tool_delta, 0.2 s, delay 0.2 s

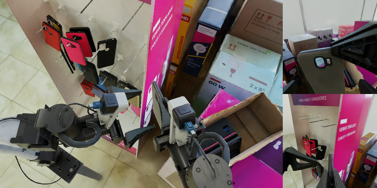R 50 429 184, -32 5 95, 95 -3 32, 10. L 5 469 185, 94 2 33, 33 1 -95, 92. Camera 809, 0 90 44, 100 0 0

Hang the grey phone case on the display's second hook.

R516500493500505500496 L481498525499501483500
